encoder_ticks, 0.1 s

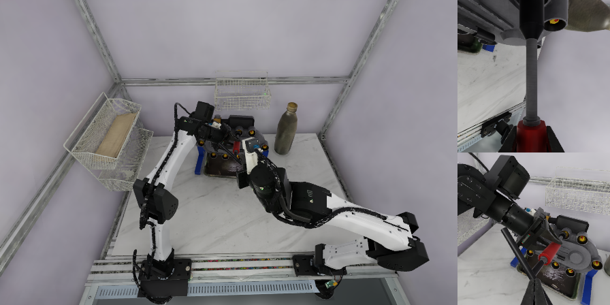R joints 71 78 87 -29 49 15, 239 7 423, 92 34 -22, 35 -94 1, 0. L joints -22 114 125 -62 43 -63, 400 14 319, 16 -80 -58, 32 -51 80, 24. Camera -118 58 881, 64 -1 -77, -2 -100 0
2860,2933,3036,1714,2607,2218,0,1794,3347,3475,1338,2534,1336,24

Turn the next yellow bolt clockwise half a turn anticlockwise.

2860,2933,3036,1714,2607,2218,0,1796,3369,3498,1336,2538,1338,0
